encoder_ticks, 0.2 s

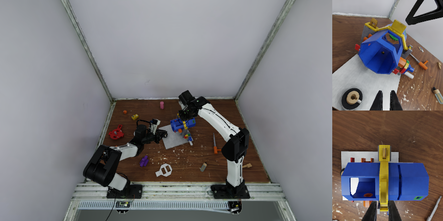R joints 34 114 116 -68 7 15, 396 -58 204, 38 11 -92, 31 -95 1, 18. L joints -21 87 30 36 36 -14, 325 74 135, 49 -82 -29, -70 -57 42, 12. Camera -130 49 910, 64 2 -77, 0 -100 -2
2432,3351,3369,1269,2129,2216,18,1810,3038,2387,2457,2455,1892,12

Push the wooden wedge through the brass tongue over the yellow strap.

2422,3270,3388,1279,2104,2212,17,1810,3038,2387,2457,2455,1892,11
